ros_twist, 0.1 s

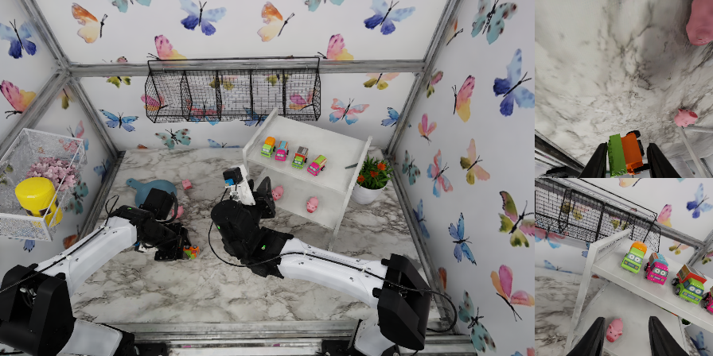R 325 -46 330, 97 -22 -9, -17 -91 38, 39. L 259 174 98, 12 -33 -94, 99 -4 14, 34. Camera -122 -61 893, 63 -1 -77, -1 -100 0

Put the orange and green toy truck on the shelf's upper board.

right_twist: {linear: {x: -0.070, y: 0.006, z: -0.079}, angular: {x: -0.37, y: -0.06, z: 0.39}}
right_gripper: {position: 0.039}
left_twist: {linear: {x: -0.046, y: -0.118, z: 0.028}, angular: {x: -0.09, y: 0.27, z: -0.46}}
left_gripper: {position: 0.030}
